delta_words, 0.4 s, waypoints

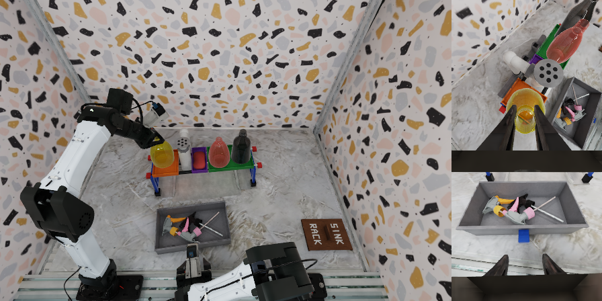R -89 803 187, -11 62 77, 99 0 14, 55. L -230 587 546, 49 77 41, 65 -1 -76, 26. Camera 873, 1 77 64, 100 -1 0

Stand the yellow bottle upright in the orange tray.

R right 2 up 3 away 2 tipaway 2 ccw 1 tipright 1 open 1 L right 0 ccw 1 close 12
